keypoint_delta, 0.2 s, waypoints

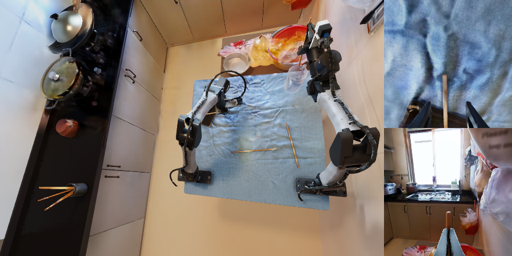R 263 666 560, -8 -22 97, 100 0 8, 4. L -113 1012 397, 8 100 -1, 7 -2 -100, 43. Camera 1060, -28 92 28, 96 29 0

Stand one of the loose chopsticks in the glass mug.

R500532494504500500495500499 L504516503499501506501500497
